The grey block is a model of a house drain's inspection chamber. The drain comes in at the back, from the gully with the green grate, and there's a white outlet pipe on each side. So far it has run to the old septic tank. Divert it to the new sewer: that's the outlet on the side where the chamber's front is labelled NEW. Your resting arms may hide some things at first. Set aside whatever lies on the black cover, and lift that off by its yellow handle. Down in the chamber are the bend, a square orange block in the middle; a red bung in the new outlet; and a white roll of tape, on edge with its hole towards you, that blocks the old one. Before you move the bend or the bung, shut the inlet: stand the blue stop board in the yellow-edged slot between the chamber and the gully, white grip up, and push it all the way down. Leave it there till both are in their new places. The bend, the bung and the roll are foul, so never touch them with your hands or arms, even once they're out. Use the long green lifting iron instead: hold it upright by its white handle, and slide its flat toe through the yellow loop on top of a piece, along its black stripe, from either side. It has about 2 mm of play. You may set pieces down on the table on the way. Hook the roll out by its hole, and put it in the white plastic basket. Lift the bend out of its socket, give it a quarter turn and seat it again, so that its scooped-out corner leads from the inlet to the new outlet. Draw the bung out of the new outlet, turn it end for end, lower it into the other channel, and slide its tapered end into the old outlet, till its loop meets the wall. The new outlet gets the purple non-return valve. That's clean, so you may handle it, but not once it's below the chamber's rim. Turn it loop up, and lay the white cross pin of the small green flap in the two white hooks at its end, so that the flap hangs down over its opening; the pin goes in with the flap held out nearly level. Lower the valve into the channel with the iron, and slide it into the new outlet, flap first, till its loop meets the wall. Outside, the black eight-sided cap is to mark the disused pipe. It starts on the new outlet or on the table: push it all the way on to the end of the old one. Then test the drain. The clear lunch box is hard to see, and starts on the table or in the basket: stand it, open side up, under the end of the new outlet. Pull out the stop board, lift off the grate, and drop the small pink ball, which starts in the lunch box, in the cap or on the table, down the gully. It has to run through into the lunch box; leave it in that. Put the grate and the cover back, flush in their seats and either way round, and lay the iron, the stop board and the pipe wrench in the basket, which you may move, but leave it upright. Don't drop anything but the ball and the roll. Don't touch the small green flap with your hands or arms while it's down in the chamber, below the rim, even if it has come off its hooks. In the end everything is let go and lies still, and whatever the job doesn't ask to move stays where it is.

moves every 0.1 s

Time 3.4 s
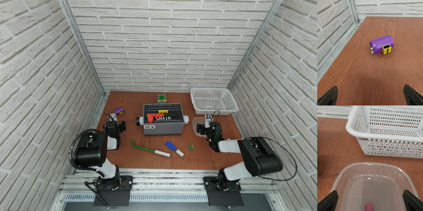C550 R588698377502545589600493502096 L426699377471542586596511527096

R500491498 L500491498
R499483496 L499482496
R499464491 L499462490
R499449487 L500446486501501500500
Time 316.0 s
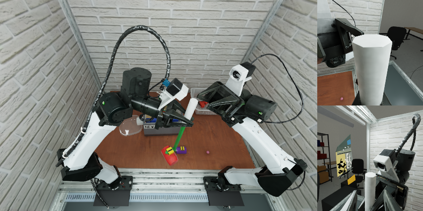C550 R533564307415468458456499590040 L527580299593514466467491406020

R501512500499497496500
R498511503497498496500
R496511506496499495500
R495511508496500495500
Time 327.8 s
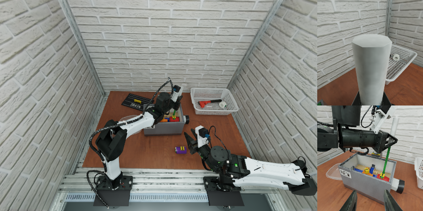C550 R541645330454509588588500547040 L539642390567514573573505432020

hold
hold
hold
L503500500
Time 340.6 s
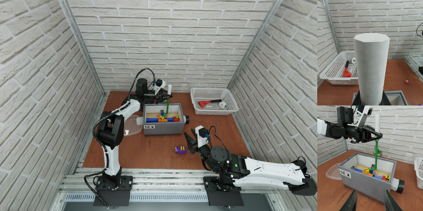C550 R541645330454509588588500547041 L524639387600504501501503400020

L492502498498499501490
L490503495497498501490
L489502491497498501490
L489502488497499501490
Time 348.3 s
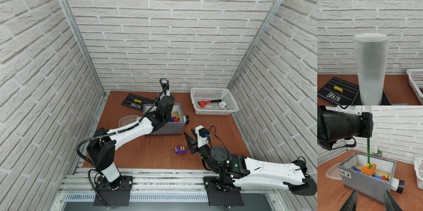C550 R541645330454509588588500547041 L513628386501505600600500499020

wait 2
L501503501499500501490
L501507502
L502509503499500502490
L503513504498500503490
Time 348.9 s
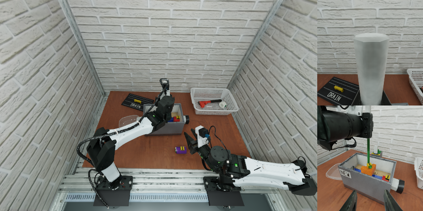C550 R541645330454509588588500547041 L513629386501505600600501499020

L505515505498500503490
L505515506498500503490
L505515505498500503490
L504514505498500503490
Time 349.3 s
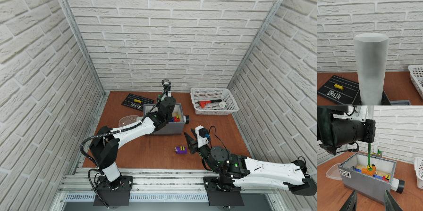C550 R541645330454509588588500547041 L514633387501508600600504499020

L504513505498500503490
L504513505498500503490
L504514505498500503490
L505514505498500503490
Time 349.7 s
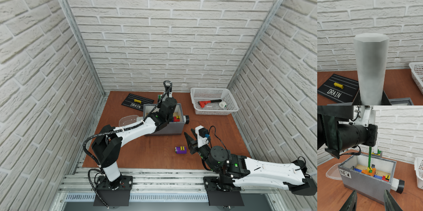C550 R541645330454509588588500547041 L516637388500510600600506499020

L504513505498500503490
L504512505
L502508503
L501505502
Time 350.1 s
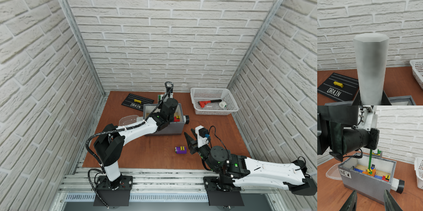C550 R541645330454509588588500547041 L517639389500511599600508499020

L501503502
L501503502
L501503502
L500503501
L500502501
L500502501
L500502501
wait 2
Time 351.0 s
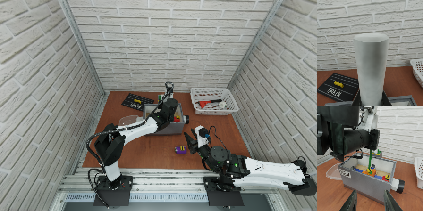C550 R541645330454509588588500547041 L517640389500511599600509499020

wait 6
L496500497
L492498493
L491498492
L491498492
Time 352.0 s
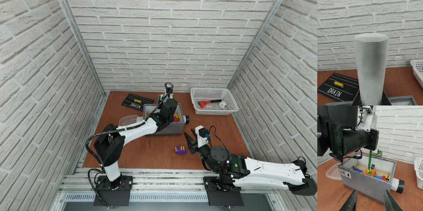C550 R541645330454509588588500547041 L516640389500510599600508499020

L492497493
L493497494
L497499497
L500501499
L493500503499498501490
L486499507499496501490
L485499509499496501490
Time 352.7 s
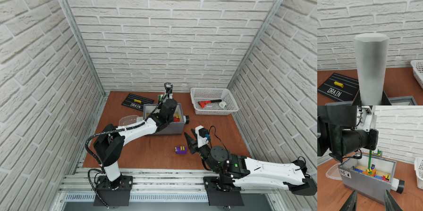C550 R541645330454509588588500547041 L515640389499510599600507500020

L483499512499495501490
L483499513499495501490
L486499511499496501490
L486499509499496502490
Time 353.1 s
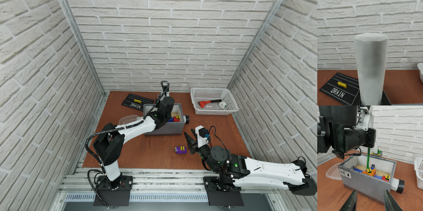C550 R541645330454509588588500547041 L511640393495510599600506505020

L485499510499496502490
L487499508499497502490
L490498506499497502490
L495497503
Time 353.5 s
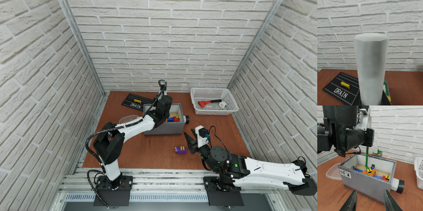C550 R541645330454509588588500547041 L507641395491510599599507508020

L497496501
L497495501
L497494501
L497494501
L497494501
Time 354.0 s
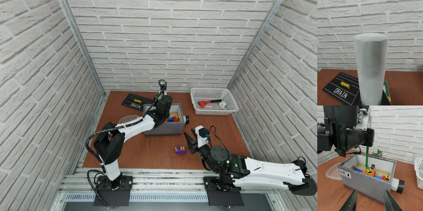C550 R541645330454509588588500547041 L507640396491510599599506508020

L497496500
L498499499
L498501499
L498500499
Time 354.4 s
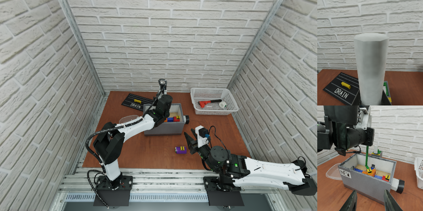C550 R541645330454509588588500547041 L507640396491511599599507508020

L498499499
L498497499
L499497499
L499497499
L499497500
L499497500
L499497500
L499497499
L500497499
L500498499
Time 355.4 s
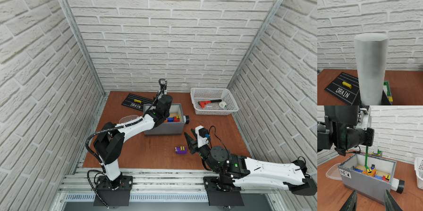C550 R541645330454509588588500547041 L507640396490511599599508509020

L500497499
L500498500
L500498499
L500498499
L500498500
L500498500
L500498500
L500498500
L500498499
L500498500
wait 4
R506506504500501496500 L496487496502501498490
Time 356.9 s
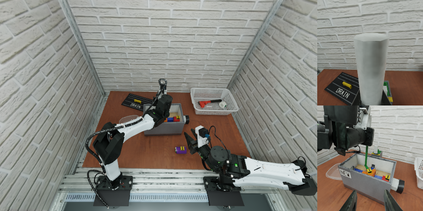C550 R541645330454509588589500547041 L507640396490511599599508509020

R511512509499502492500 L492475492504501495490
R526524518498504483500 L492465490505502494490
R536537524497505474500 L495464490505504494490
R544549523494504467524 L499462490504507495490
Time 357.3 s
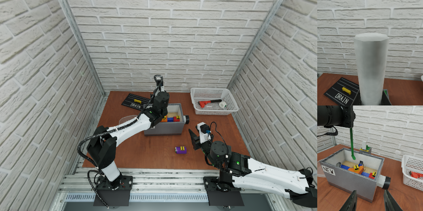C550 R551650337465515592592488537046 L504627392492504600600500508020

R545560518490501463524 L501461489503510496490
R538562510487498464513 L504475475500514499490
R532561503484495468500 L506489463498516502490
R524554497484493474500 L507502459497516504490
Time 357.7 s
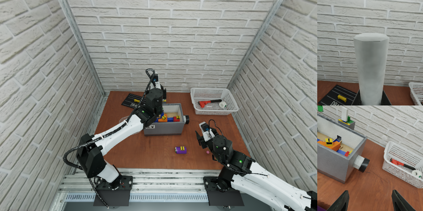C550 R567664343479534592587464533064 L501612384501497600600492499020

R520548494484492478500 L511513462496516506490
R519548492483492480500 L515520468495516507490
R520550490482491481500 L516523469495517507490
R519551487480491484500 L518522468497518506490
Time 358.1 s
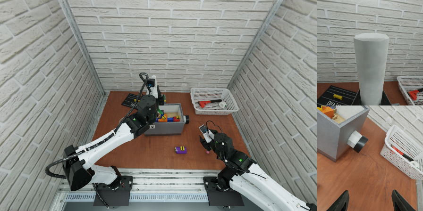C550 R575676343486551585579454541064 L501609371515495599599492485020

R516551485479490486500 L519519466498519504490
R511548482479487489500 L522516466500519503490
R509549480478486490500 L525515466502520501490
R505549476476484493500 L529519468502520502490
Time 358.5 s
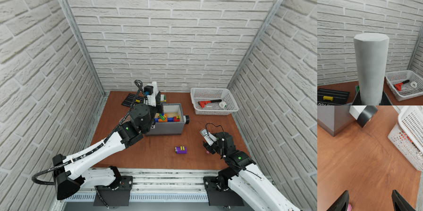C550 R582687340489567574571453553064 L503608359531492595594490469020

R501549473475482496500 L531522470502521503490
R495546470474479501500 L535524473501520503490
R490544467474476505500 L537526474501520503490
R481533470478473511500 L541531478500519504490
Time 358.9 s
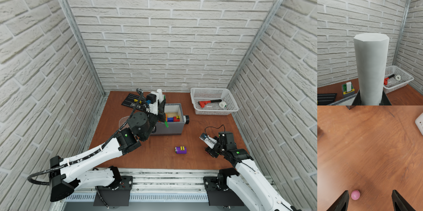C550 R584699335482582554562467571064 L510612350547489588587491452020

R474523473481471516500 L544536482500519506490
R467515477485469520500 L544537485500517506490
R464508480488469524500 L546539486500516506490
R461499488495470527500 L546541488499515506490
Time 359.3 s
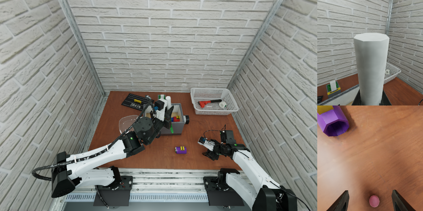C550 R579706329459586532547489588064 L520618346559490580580494440020

R461491495500471529500 L544541489499514505490
R460485499504473531500 L542541493499512505490
R461482502505474532500 L540543494499511505490
R461480504507476534500 L538543496499509505490
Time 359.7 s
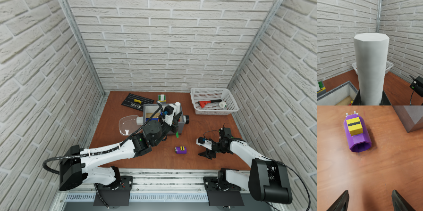C550 R570707330434573517525500597064 L531627345566493574574496433020

R461480505507477535500 L535544497498507505490
R463480503506480535500 L534546500498506505490
R464479503505482535500 L533550503498505506490
R471482497503486529500 L531548505498504506490
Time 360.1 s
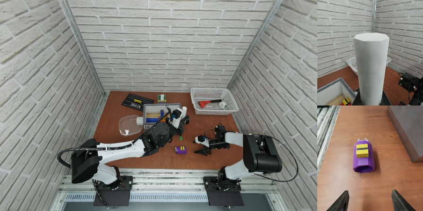C550 R561705333415553504505500600064 L540638346569498573573497431020

R477485493501490524500 L529544505498504506490
R485487490500494517500 L523536503498503505490
R489487491498497513500 L519528501498503504490
R492488492497499510500 L514517499499503503490
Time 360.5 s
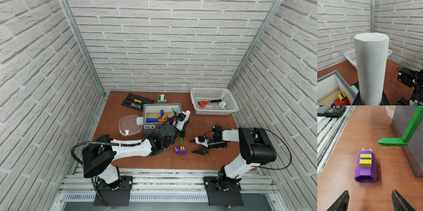C550 R558705333410543500498496600064 L545648349569504572572500431020

R493489492496500509500 L511510497500503501490
R493490492495500508500 L509507496500503500490
R493490491494500508500 L509508496500503501490
R494492491494500506500 L509509496500503501490
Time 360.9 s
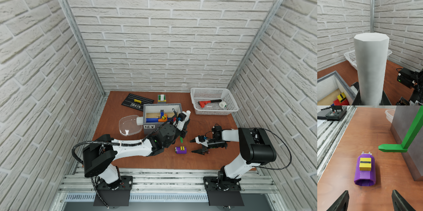C550 R557703333408540500498495600064 L545648349569503572572500431020

R496494492494500505500 L509510497500503501490
R498497494495500503500 L508509497499503501490
R499499495497500502500 L505506498
R500501497 L502502498
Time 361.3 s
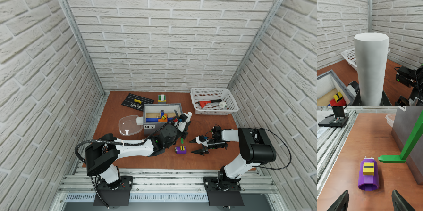C550 R556701332407536499498499600064 L547650348571505571571500429020

R500502498
R501502499
R501502499
R501502499
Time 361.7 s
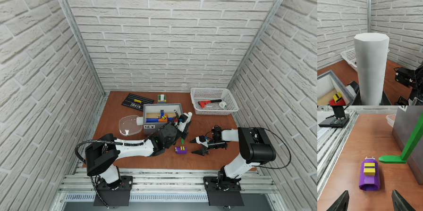C550 R556701331407536498498500600064 L547650348571505570570500429020

hold
hold
hold
hold
R497506497498500499500
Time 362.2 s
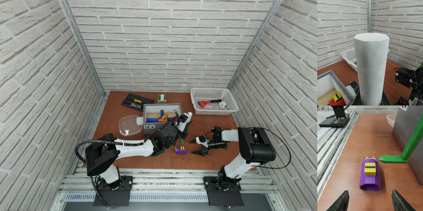C550 R556702331407536498498500600064 L547650348571505570570500429020

R495512493497500499500
R492516495
R491517500
R491515506
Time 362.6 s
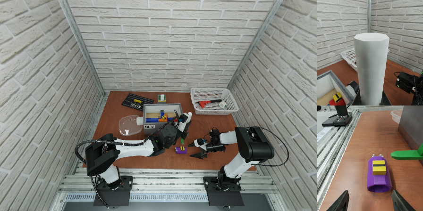C550 R554706327407536496497504600064 L547650348571505570570500429020

R491515509503502500500
R492512509503502500500
R493509509503502500500
R496504511504502500500
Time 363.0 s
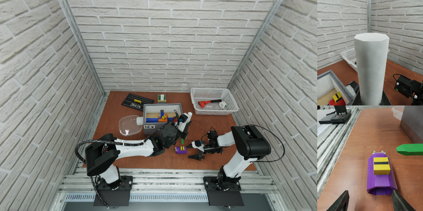C550 R552710327407536496498505600064 L547650348571505570570500429020

R497501510504502500500
R497502508503502500500
R496504506
R494505507
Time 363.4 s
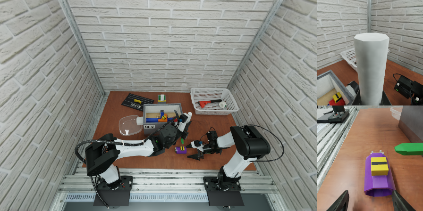C550 R551712328407536498499504600064 L547650348571505570570500429020

R494505507
R493504509503501499500
R492502510504501500500
R493502512504501500500
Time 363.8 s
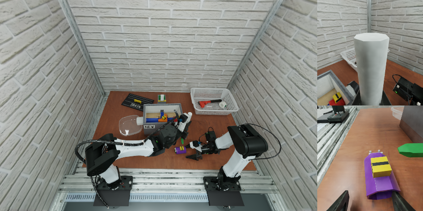C550 R549713328407536497498504600064 L547650348571505570570500429020

R494501513505501500500
R496500512505501499500
R497499510504501499500
R498500509503501499500
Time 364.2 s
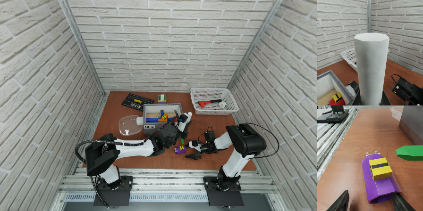C550 R548713329406535497498503600064 L547650348571505570570500429020

R499500508503501499500
R499500508503501499500
R499500507503501499500
R499500507503501499500
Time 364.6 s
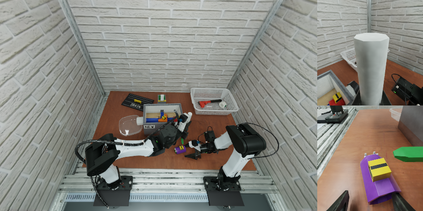C550 R547713329406535498499502600064 L547650348571505570570500429020

R500501505
R500501504
R501501502
hold
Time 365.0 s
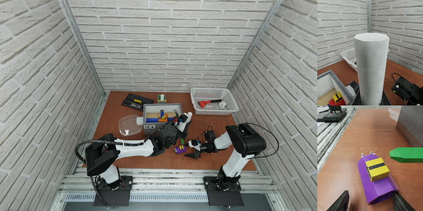C550 R547713330407536499499501600064 L547650348571505570570500429020

hold
hold
hold
R500500500500500500476
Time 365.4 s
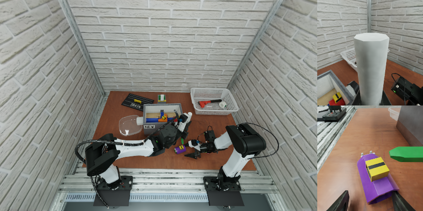C550 R547713330407536499499501600059 L547650348571505570570500429020

R500500500500500500476
R500499500500500500487
hold
hold
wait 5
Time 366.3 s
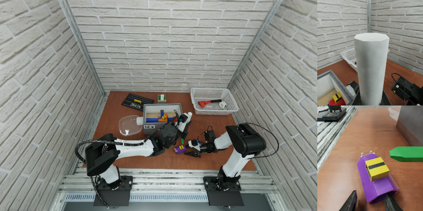C550 R547713330407536499499501600041 L547650348571505570570500429020

R500499501501500500524
R500499501501500500524
R500499501501500500513
hold
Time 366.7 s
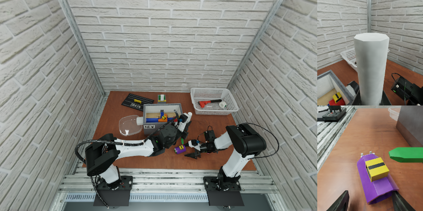C550 R547713331407536499499500600064 L547650348571505570570500429020

hold
hold
R504491503501500502500
R508481505502500503500
R514472505502500503500
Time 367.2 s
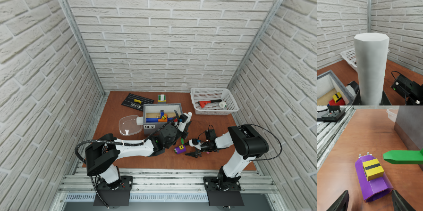C550 R549710333407536501500497600064 L547650348571505570570500429020

R519468500500500504500
R518475492496498503500
R516482485492498502500
R510489480492497502500
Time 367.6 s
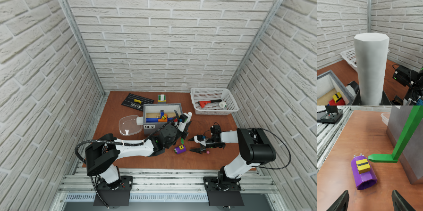C550 R556703335407537503501495600064 L547650348571505570570500429020

R506493480493497502500
R502495484495497502500
R500496490496498502500
R500496494497499502500
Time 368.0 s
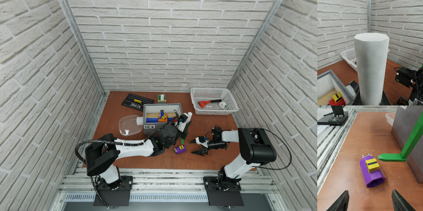C550 R557702331407537500499498600064 L547650348571505570570500429020

R500497496497500502500
R500498498
R500498498
R500498499
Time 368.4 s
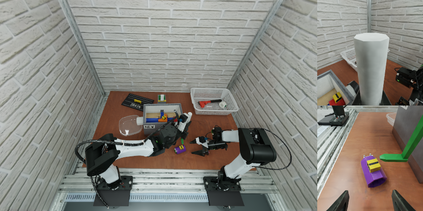C550 R557702331407537499499499600064 L547650348571505570570500429020

R500498499
hold
hold
hold
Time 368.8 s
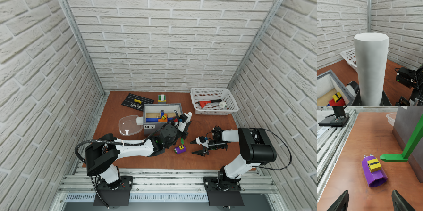C550 R557702331407537499499500600064 L547650348571505570570500429020

hold
hold
hold
hold
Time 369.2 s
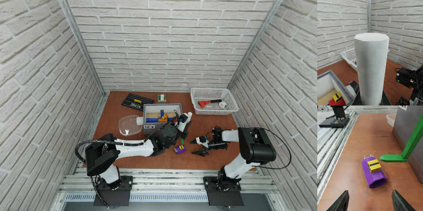C550 R557702331407536499499500600064 L547650348571505570570500429020

hold
hold
R502495498499503498500 L500498500499500503490
R504489495497506497500 L499496500498500506490
R507480494496510495500 L499485500498500505490
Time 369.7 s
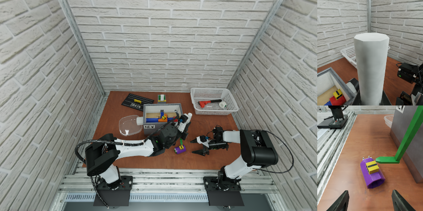C550 R557699331407536502502499600064 L547653348571509570570502429020

R509476492495513494500 L499469501
R511477490492515494500 L495470504501491498490
R512481488490517493500 L491483507502483497490
R512485485488519493500 L484496505502476498490
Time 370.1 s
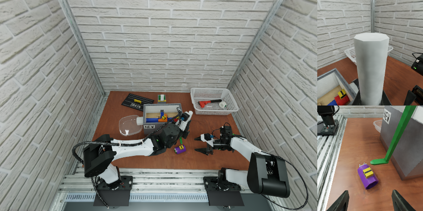C550 R560687330409538517517496599064 L546648348565510575575503434020

R512487483488521493500 L478500505502473497490
R513487483489523494500 L479496505502476496490
R513488484490525495500 L481493504502480495490
R512493487491523497500 L486495504501486497490
